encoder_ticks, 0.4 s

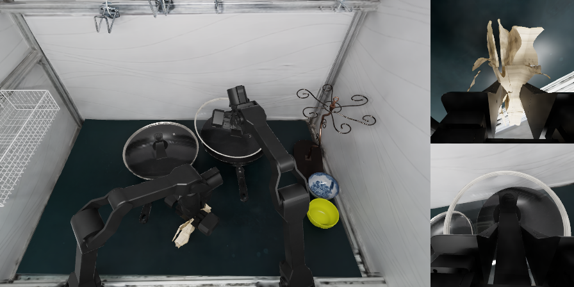R joints 18 121 118 -47 7 24, 538 -155 213, 65 7 -76, -9 -98 -17, 27. L joints -54 115 92 -71 4 -16, 203 2 86, -9 1 -100, -62 -78 4, 21. Camera -136 -66 890, 65 -2 -76, -2 -100 0
2250,3423,3389,1518,2131,2320,27,1430,3355,3095,1241,2088,1869,21

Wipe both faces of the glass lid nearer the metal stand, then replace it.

2264,3334,3272,1621,2104,2392,0,1441,3299,3041,1251,2114,1838,0
